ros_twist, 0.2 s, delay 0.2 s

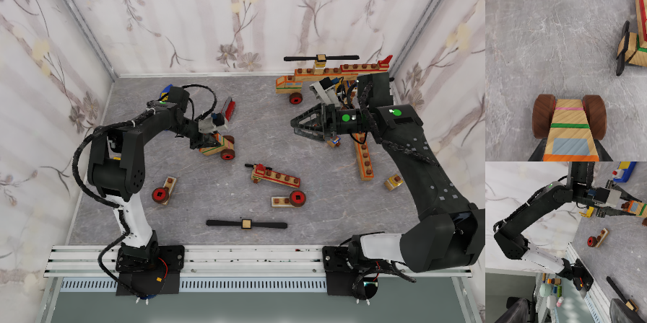R 265 -108 313, 6 96 -26, 32 -26 -91, 69. L 374 118 83, 6 -71 -70, -100 -6 -3, 31. Camera -127 9 879, 47 2 -88, 1 -100 -2

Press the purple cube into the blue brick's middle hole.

right_twist: {linear: {x: 0.000, y: 0.000, z: 0.000}, angular: {x: 0.00, y: 0.00, z: 0.00}}
right_gripper: {position: 0.069}
left_twist: {linear: {x: 0.000, y: 0.000, z: 0.000}, angular: {x: 0.00, y: 0.00, z: 0.00}}
left_gripper: {position: 0.000}
